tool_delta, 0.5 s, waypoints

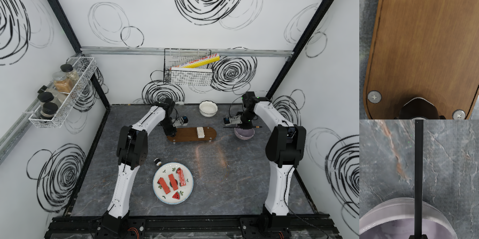R 366 719 548, 0 98 19, -1 -19 98, 5. L -33 750 518, 23 97 8, 32 0 -95, 30. Camera 800, 1 77 64, 100 -1 0

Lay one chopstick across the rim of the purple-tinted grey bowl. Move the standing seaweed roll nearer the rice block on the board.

R501500500500501500520 L501499499501501499518
